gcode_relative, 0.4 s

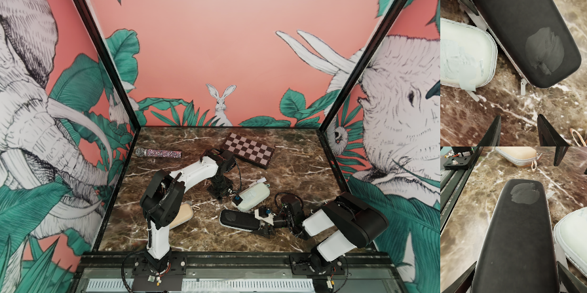R 154 -71 20, 7 89 -44, 100 -8 0, 77. L 246 59 70, -17 -21 -96, -70 71 -3, 40. Camera -129 87 894, 63 -2 -78, 0 -100 2

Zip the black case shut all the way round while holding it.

T1 G91 G1 X-0.5 Y-0.4 Z-0.3 A0.1 B-0.1 C0.0 S36.0
T2 G91 G1 X-0.3 Y-0.3 Z0.4 A0.1 B0.0 C0.2 S39.5
